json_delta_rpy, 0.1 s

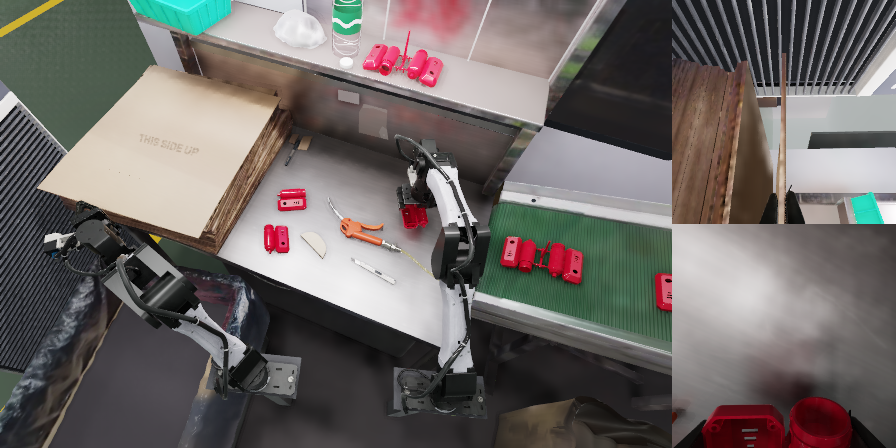R 512 -156 64, 16 3 -99, 17 -99 0, 73. L 326 706 208, 66 75 3, -1 -3 100, 4. Camera -106 35 962, 51 4 -86, 9 -100 2

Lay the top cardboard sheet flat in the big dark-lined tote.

{"right": {"grip": 0.66}, "left": {"position": {"x": -1.7, "y": 0.8, "z": -3.8}, "rotation": {"roll": 0.0, "pitch": -0.1, "yaw": -0.1}, "grip": 0.00}}
